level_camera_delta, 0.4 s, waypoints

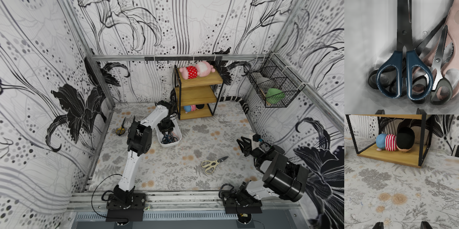R 417 760 427, -49 16 86, 87 2 49, 35. L -43 809 504, 0 99 -11, 92 4 38, 27. Camera 893, 0 77 64, 100 1 0

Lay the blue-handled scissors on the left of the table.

R500500500500500500501 L502556493499500496500
